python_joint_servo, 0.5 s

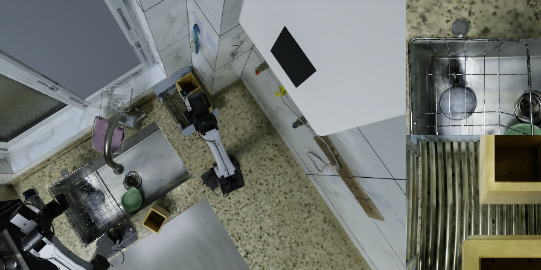R joints -10 76 74 -59 -7 -9, 319 -345 216, 50 3 -87, 2 -100 -3, 7. L joints 12 77 97 -83 7 11, 280 349 300, 47 -2 -88, -2 -100 2, 95. Camera 64 -240 1510, 9 -6 -99, -54 -84 0
right.servo_j([-0.172, 1.318, 1.292, -1.036, -0.116, -0.157])
right.gripper.move(0.007)
left.servo_j([0.217, 1.345, 1.691, -1.445, 0.125, 0.194])
left.gripper.move(0.095)

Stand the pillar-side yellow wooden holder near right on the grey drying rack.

right.servo_j([-0.164, 1.313, 1.310, -0.983, -0.102, -0.159])
right.gripper.move(0.000)
